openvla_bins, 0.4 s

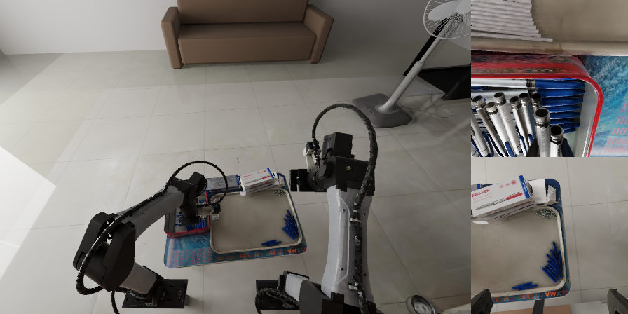R 228 82 602, 0 20 98, 100 0 0, 93. L -173 260 767, -1 65 76, 16 75 -64, 17. Camera 824, 1 -64 -76

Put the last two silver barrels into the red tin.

128 128 128 128 128 128 255 127 133 134 128 128 128 39
